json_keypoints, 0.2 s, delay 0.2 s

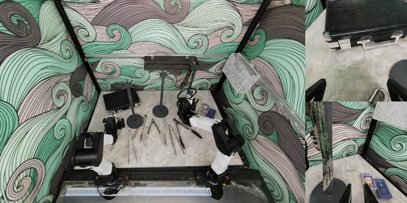R 467 -235 214, 80 -59 -12, -57 -80 18, 19. L 377 343 64, 85 16 -51, 18 -98 -1, 94. Camera -130 60 887, 65 0 -76, 0 -100 0
{"right": {"points": [370.7, -164.3, 227.9, 477.5, -219.5, 210.2, 455.6, -250.6, 217.3]}, "left": {"points": [275.3, 324.0, 124.8, 387.1, 287.1, 63.4, 366.6, 399.0, 64.2]}}

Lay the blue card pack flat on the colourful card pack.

{"right": {"points": [355.9, -214.4, 219.0, 467.9, -249.0, 172.1, 425.1, -313.7, 183.2]}, "left": {"points": [275.4, 324.0, 124.9, 387.2, 287.1, 63.5, 366.7, 399.0, 64.3]}}
